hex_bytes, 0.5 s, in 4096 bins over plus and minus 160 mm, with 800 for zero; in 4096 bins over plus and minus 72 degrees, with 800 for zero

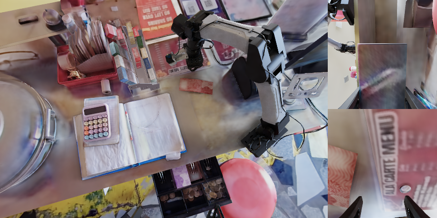R 120 722 444, 6 100 -1, -19 2 98, 63. L 222 879 -179, 7 2 100, 0 100 -2, 60. Camera 910, -1 95 30, 100 1 0

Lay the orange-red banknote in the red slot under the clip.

8FB54986D8117B592F1DC8008008008008008006B3
